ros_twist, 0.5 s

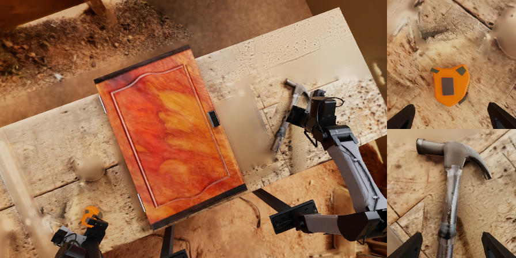R 428 -426 85, 31 -25 -92, -60 -80 1, 74. L 290 491 97, 38 32 -87, 66 -75 1, 92. Camera 490 54 917, 2 -7 -100, -33 -94 6

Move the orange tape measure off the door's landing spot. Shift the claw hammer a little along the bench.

right_twist: {linear: {x: 0.015, y: -0.008, z: -0.018}, angular: {x: 0.00, y: 0.01, z: -0.07}}
right_gripper: {position: 0.074}
left_twist: {linear: {x: 0.002, y: 0.012, z: -0.018}, angular: {x: 0.01, y: 0.00, z: 0.05}}
left_gripper: {position: 0.092}
